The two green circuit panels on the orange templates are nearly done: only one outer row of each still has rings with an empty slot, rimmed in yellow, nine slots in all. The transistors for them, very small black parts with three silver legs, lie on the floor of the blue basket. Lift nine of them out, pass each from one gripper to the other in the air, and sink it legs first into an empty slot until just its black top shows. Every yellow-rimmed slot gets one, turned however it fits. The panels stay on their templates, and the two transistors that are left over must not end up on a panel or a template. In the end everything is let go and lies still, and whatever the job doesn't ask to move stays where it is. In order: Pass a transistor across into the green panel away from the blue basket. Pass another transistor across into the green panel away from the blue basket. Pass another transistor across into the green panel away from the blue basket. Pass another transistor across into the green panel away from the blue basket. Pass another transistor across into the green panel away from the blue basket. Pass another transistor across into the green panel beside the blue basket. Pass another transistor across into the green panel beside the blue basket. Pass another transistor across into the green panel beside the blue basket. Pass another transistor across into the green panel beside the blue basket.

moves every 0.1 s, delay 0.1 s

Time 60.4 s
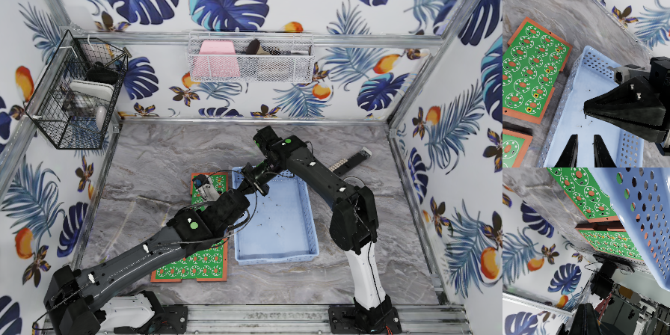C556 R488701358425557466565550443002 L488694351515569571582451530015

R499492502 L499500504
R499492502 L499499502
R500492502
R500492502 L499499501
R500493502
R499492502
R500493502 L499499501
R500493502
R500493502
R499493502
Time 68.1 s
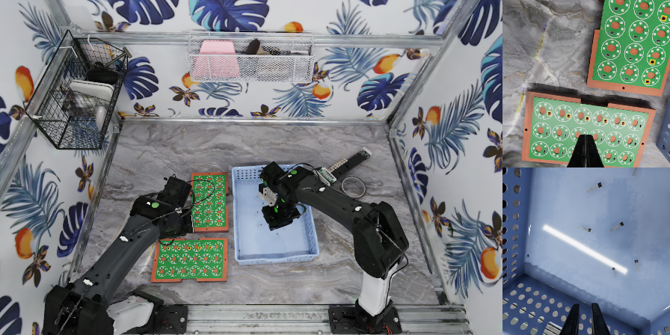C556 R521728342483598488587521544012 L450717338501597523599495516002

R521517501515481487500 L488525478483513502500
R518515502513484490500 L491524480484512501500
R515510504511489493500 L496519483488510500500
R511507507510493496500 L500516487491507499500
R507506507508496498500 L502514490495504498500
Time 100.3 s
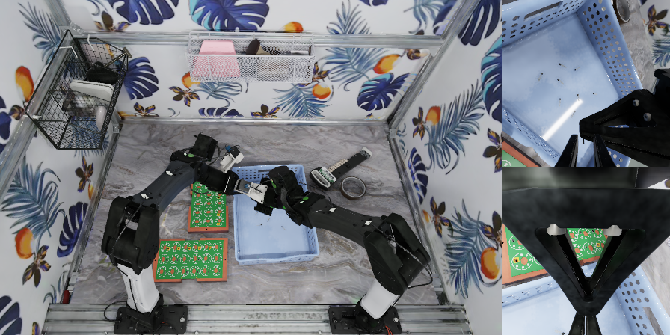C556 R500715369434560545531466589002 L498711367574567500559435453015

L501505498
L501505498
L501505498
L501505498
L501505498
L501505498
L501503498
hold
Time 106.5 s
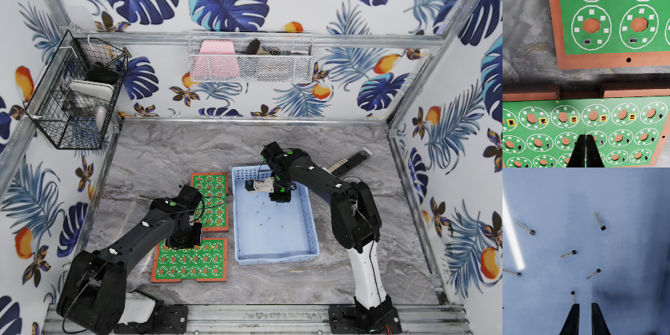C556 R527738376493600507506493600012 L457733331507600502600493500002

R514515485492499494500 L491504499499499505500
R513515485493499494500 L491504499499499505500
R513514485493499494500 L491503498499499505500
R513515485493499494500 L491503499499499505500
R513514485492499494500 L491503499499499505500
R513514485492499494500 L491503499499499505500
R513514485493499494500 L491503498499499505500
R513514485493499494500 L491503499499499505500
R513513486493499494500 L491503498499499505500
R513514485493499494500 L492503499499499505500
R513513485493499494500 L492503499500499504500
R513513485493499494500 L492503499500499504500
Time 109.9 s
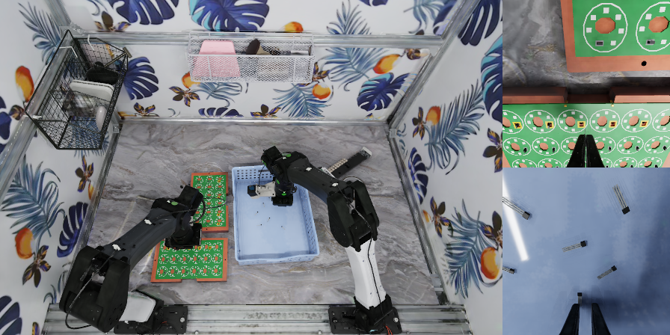C556 R531743374501600503505497600012 L455735331502600500600498501002

R504502497 L497503499
R503500497 L498502499
R503500497 L498502500
R503500498 L498502500
R503500498 L498502500
R503500498 L498502500
R503500498 L498502500
R503500498 L498502500
R502500498
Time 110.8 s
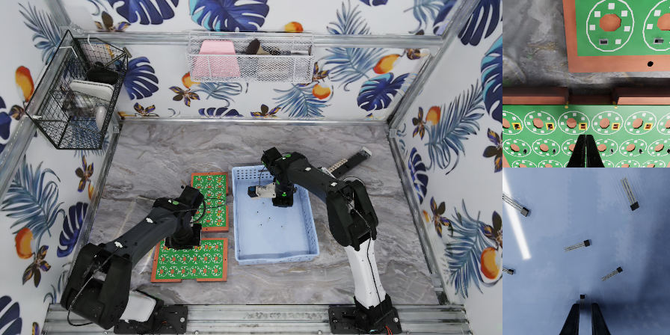C556 R531744373501600502505498600012 L454736331501600499600499501002

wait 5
L499500499
L499500498499500501500
hold
hold
hold
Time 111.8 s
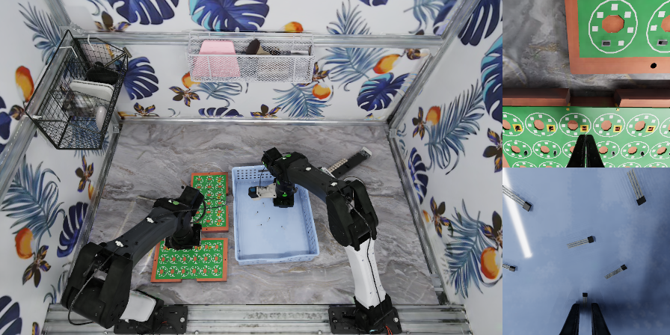C556 R532744373502600501505499600012 L454736331500600499600500501002

hold
R499501500 L499502498498500501500
L499504497497500501500
R499502500 L500504497497500501500
R499503500 L500503498
R499503500 L500501498
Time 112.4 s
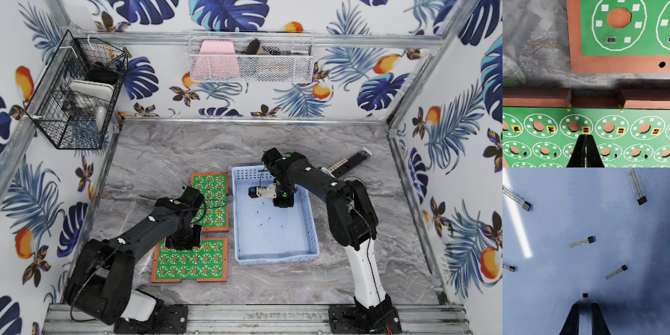C556 R532744373502600501505499600012 L454737331499600497600501501002

R499504500 L499501498
R499503500
R499503500
R499503500
R499503500
R499503500
R500503500
R500503499
hold
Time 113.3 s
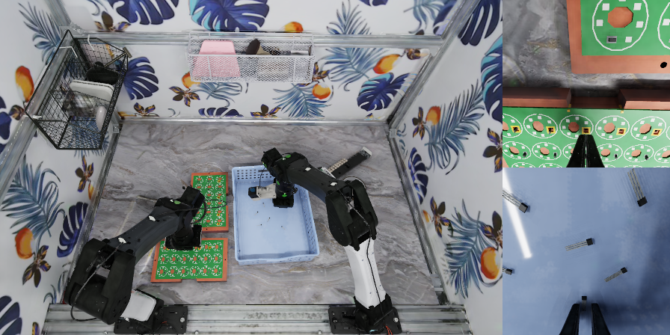C556 R532745373502600501505499600012 L454737331499600497600501502002

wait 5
R501501499499500500495 L500502500
R500500499500500500495 L501504501501501499500
R500500499500500500495 L501505501
R500500497499500500495 L501505501
R500500496 L501503501
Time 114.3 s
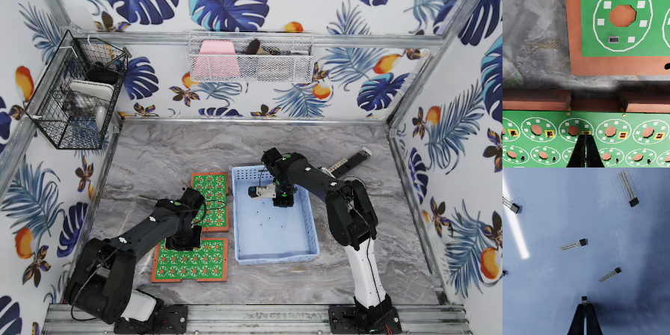C556 R532745374502600503505497600003 L454739331499600497600501502002

R500500496 L501503501
R501500496 L501502501
R501500496 L502501500
R501500496498500500506 L502501501
R500500496
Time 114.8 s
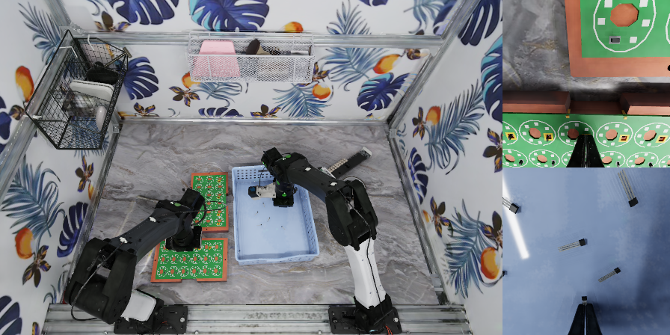C556 R532745374502600503505497600003 L454739331499600497600501501002

R500500496
R500500496
R501500496
R501500496
R501500496
R500500496
R500500496
R501500496
R501500496
R501500496
R500500496
R500500496
R501500496
R501500496
R501500496
R500500496
R500500496
R501500496
R501500496
R501500496
R500500496
R501492496 L500499501500499500514
R501485496 L500499501500499500514
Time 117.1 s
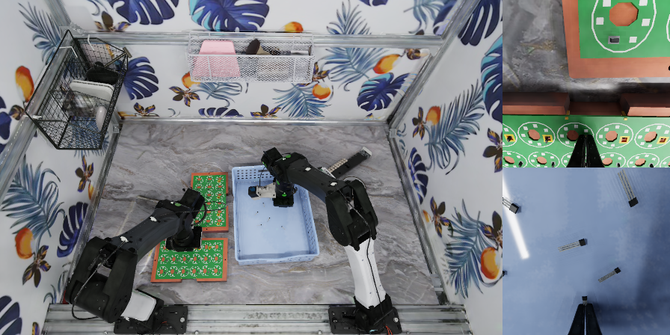C556 R532745374502600503505497600003 L454739331500600497600500501006

R500477496501501504500 L500487501501499500510
R498470499505501509500 L500475501
R492463502509501514500 L503462505501502496500
R486457506513502518500 L507453509502504491500
R479456511515502520500 L513456514501508486500
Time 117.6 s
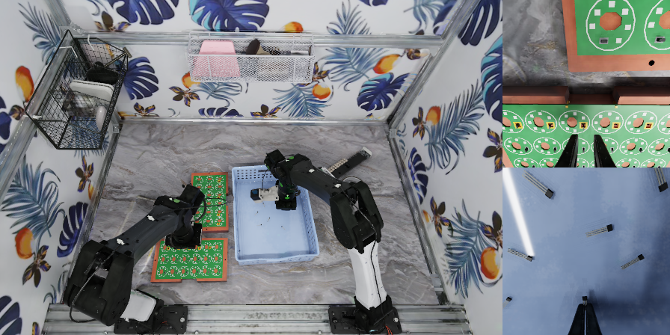C556 R533741370498600502506498600003 L455731333503600498600497499015

R475460511515502521500 L517461516500510482500
R472464511515503521500 L523467519500512480500
R471465510515503521500 L527471522500513479500
R469464511516504521500 L530474524501514478500
R466462511516503522500 L531473526502513477500
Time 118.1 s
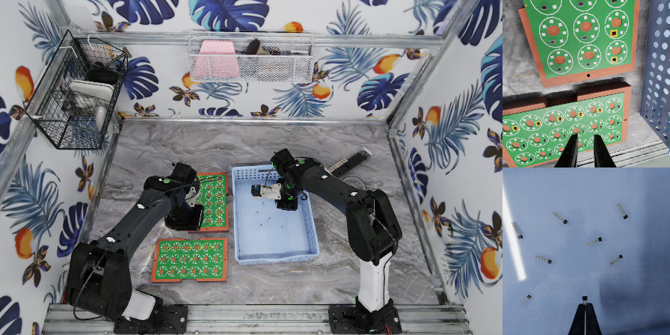C556 R528735369481597512510489599002 L463719342526597498596474488015

R463461510516503522500 L532473527504513476500
R462461510516502523500 L533473528505513476500
R463460510516503523500 L534473529506512476500
R464459510516503523500 L535473530506512475500
R463458510517503524500 L535473531508511475500
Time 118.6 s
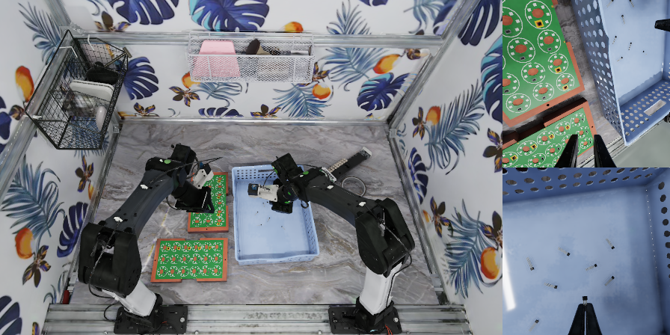C556 R520730368465591523515481597002 L475711353550586496583451474015

R462457510517502524500 L535473533509510475500
R469460511514502520500 L526479524508508481500
R470459512514502519500 L525481523507506484500
R472460512513502519500 L523483521506504487500
R474461509513501518500 L524483522506504488500
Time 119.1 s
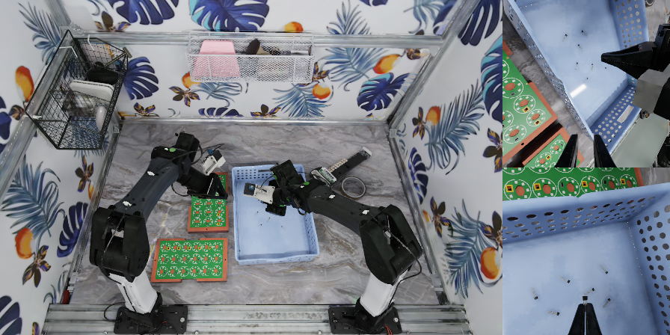C556 R512727368453582532521475595002 L484706362566575495569437465015

R476461509512501516500 L520485518505503490500
R475460509513501517500 L519491512504502493500
R475459508513501517500 L518495507503502494500
R476460507512500517500 L518497506502501496500
R476459508512500517500 L516499506502501496500
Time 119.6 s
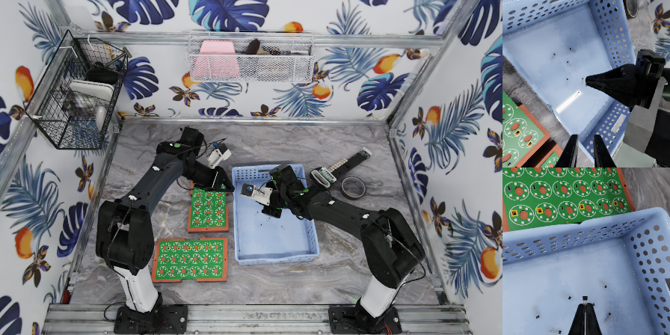C556 R508725368446576537524472593002 L489705365570571496565434461015

R480460509511500515500 L512499506501500497500
R480461508512501516500 L511500505502500497500
R480460507512501517500 L511501504501500497500
R481461506512500516500 L510501503501500497500
R481460508511500514500 L509503502
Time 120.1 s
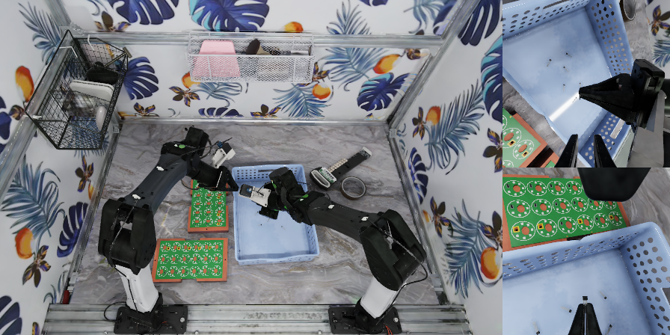C556 R505724368441570540527471592002 L492706366571571497564434460015

R482459508510500513500 L508504502
R484460507509500512500 L508503502
R486462507509500511500 L507502501
R487463507509500510500 L506501501
R487464506508500509500 L505501501
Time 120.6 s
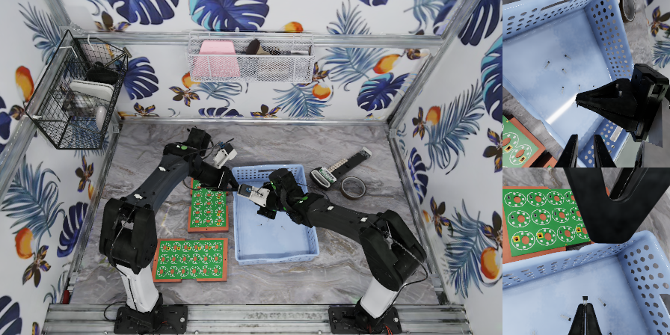C556 R503723368439567542529470591002 L493707367571570497564434461015

R488465506508500509500 L505501500
R488465506508500509500 L505501500
R489465507508500509500 L505501500
R489465507508500509500 L505500500
R489465507508500509500 L505500500
R489465507508500509500 L504500500
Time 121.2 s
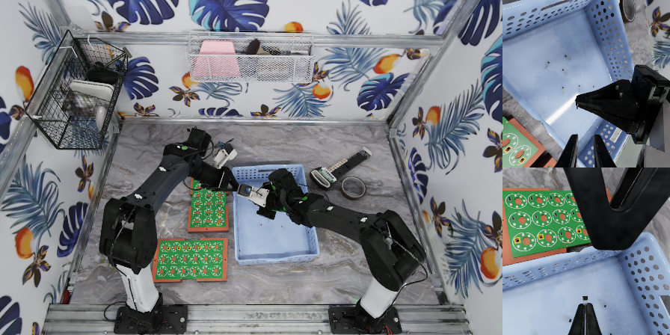C556 R503723368438567542528470591002 L493707367571570497564434461015

R489465507508500509500 L503500501
R490468506508500508500 L503500500
R491475505506500506500 L503500500
R494486504503500504500 L503500500
R496493504 L503500500
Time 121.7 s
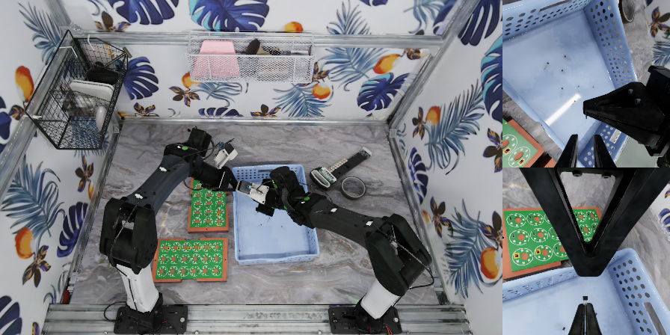C556 R501716369434560545531466589002 L493707367571570498564434460015

R497494504 L503500500
R497494504
R497494504
R497494504
R497494504
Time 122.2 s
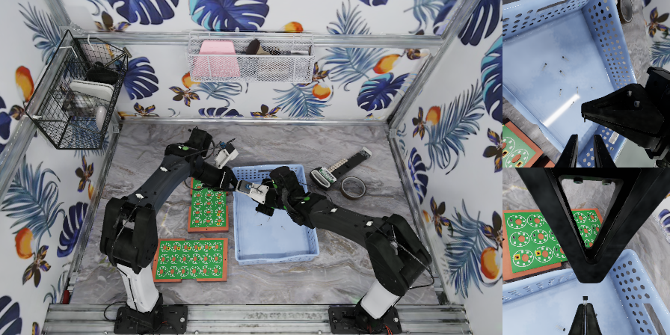C556 R501715369434560545531466589002 L494707367572569497563433460015

R497494504
R498495503
R499498502
hold
hold
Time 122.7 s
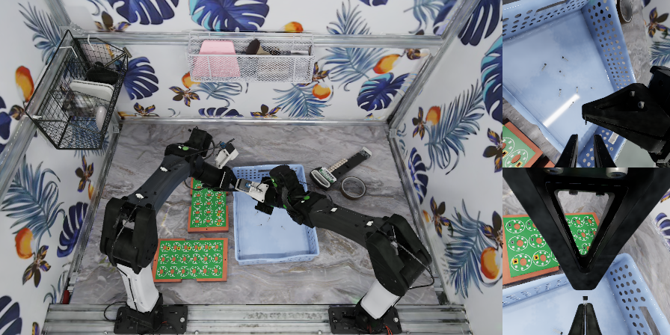C556 R500714370433559546531466589002 L494707367572569497563433460015

hold
L502503500501501500500
L504505500502501499500
L505505501503501499500
L506505502504501499500
L507503503504501499500
L505501503504501499500
L505500503504501499500
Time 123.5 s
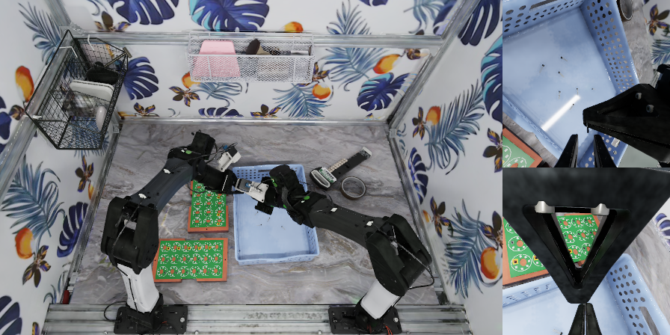C556 R500714370433559546531466589002 L497710366573568497561433458015

L504500503504501499500
L504500503503501499500
L503499503
L502498503
L501499502
